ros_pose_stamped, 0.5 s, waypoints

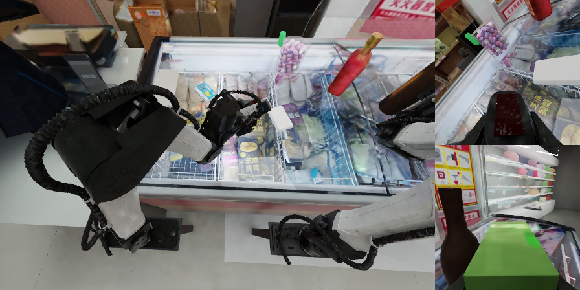R 341 -587 221, 43 -89 13, -90 -43 1, 57. L 381 -77 74, 76 -58 -31, -64 -55 -54, 43. Camera 23 10 545, 42 3 -90, 4 -100 -2
right_pose: {position: {x: 0.3412, y: -0.5868, z: 0.2211}, orientation: {x: 0.560, y: -0.350, z: 0.634, w: 0.403}}
right_gripper: {position: 0.0569}
left_pose: {position: {x: 0.3813, y: -0.0765, z: 0.0736}, orientation: {x: 0.655, y: -0.474, z: 0.589, w: 0.016}}
left_gripper: {position: 0.0434}

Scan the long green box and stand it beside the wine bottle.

right_pose: {position: {x: 0.3385, y: -0.5978, z: 0.2115}, orientation: {x: 0.536, y: -0.358, z: 0.645, w: 0.411}}
right_gripper: {position: 0.0465}
left_pose: {position: {x: 0.3817, y: -0.0800, z: 0.0760}, orientation: {x: 0.653, y: -0.473, z: 0.591, w: 0.013}}
left_gripper: {position: 0.0196}
